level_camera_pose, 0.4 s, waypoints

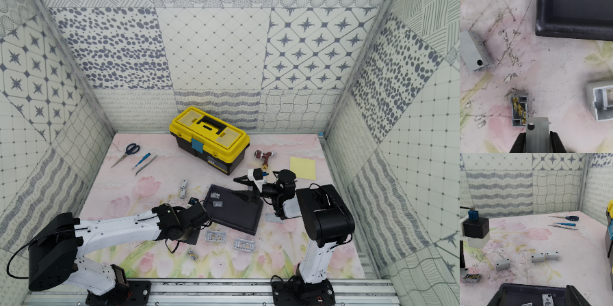R 24 728 433, -99 1 15, 15 1 99, 48. L -150 822 292, 4 96 29, 97 3 -25, 20. Camera 886, 0 77 63, 100 0 0
R506682358401501515515501599048 L463706323504596529597503475020

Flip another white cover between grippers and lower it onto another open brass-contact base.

L459707321487594531595521475008
